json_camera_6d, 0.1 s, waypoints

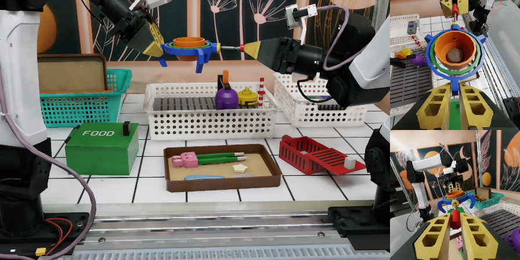R 109 -160 803, -96 -23 12, 16 -18 97, 14. L -74 -163 835, 71 69 15, -17 37 -92, 9. Camera 403, 0 -93 -37
{"right": {"position": [0.109, -0.160, 0.803], "rotation": [0.207, -0.955, -0.211, 0.163, -0.179, 0.970], "gripper": 0.014}, "left": {"position": [-0.074, -0.163, 0.835], "rotation": [0.686, -0.623, -0.376, -0.170, 0.366, -0.915], "gripper": 0.009}}

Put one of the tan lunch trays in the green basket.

{"right": {"position": [0.110, -0.153, 0.803], "rotation": [0.204, -0.958, -0.204, 0.175, -0.170, 0.970], "gripper": 0.000}, "left": {"position": [-0.076, -0.159, 0.835], "rotation": [0.698, -0.618, -0.362, -0.159, 0.359, -0.920], "gripper": 0.000}}
